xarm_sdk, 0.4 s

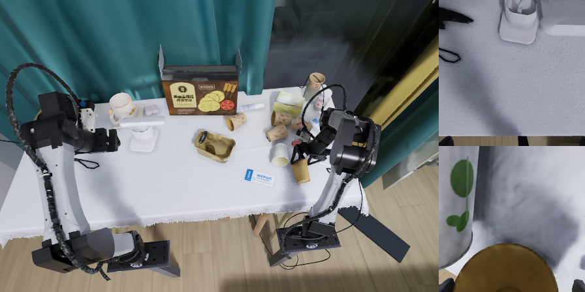R 289 -350 42, -17 42 -89, 8 -90 -43, 86. L 275 341 321, 47 -1 -88, 0 -100 1, 93. Camera -146 13 914, 53 -3 -84, -10 -100 -2
right.set_servo_cartesian([288.8, -350.1, 41.8, -154.0, 6.9, 8.4])
right.set_gripper_position(787)
left.set_servo_cartesian([274.8, 341.4, 320.6, 179.1, -27.8, 0.4])
left.set_gripper_position(850)

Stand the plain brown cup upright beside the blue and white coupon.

right.set_servo_cartesian([288.1, -343.5, 38.5, -154.7, 6.2, 7.8])
right.set_gripper_position(781)
